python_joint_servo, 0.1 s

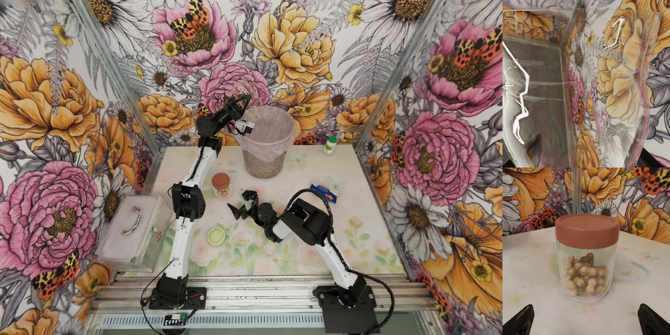R joints 47 136 58 75 -2 0, 382 102 62, 67 74 -6, 74 -67 1, 95. L joints -13 151 151 43 42 118, 594 51 447, 37 -77 51, 89 15 -42, 71. Camera -109 30 909, 62 1 -78, -1 -100 -1
right.servo_j([0.820, 2.374, 1.006, 1.307, -0.032, 0.001])
right.gripper.move(0.095)
left.servo_j([-0.227, 2.636, 2.640, 0.746, 0.731, 2.065])
left.gripper.move(0.071)

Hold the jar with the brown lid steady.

right.servo_j([0.824, 2.384, 1.012, 1.341, -0.003, 0.007])
left.servo_j([-0.227, 2.631, 2.635, 0.745, 0.730, 2.061])
left.gripper.move(0.056)
